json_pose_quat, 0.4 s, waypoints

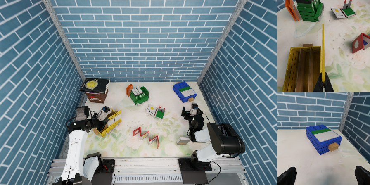R 356 -346 131, 97 -21 -15, -19 -98 11, 92. L 234 252 188, 53 -52 -68, -72 -70 -3, 4. Camera -130 60 895, 65 -1 -76, -1 -100 1
{"right": {"position": [0.356, -0.346, 0.131], "rotation": [0.105, 0.758, -0.035, 0.643], "gripper": 0.092}, "left": {"position": [0.234, 0.252, 0.188], "rotation": [0.145, 0.840, -0.362, 0.376], "gripper": 0.004}}

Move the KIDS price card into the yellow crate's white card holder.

{"left": {"position": [0.216, 0.266, 0.163], "rotation": [0.131, 0.859, -0.354, 0.345], "gripper": 0.000}}
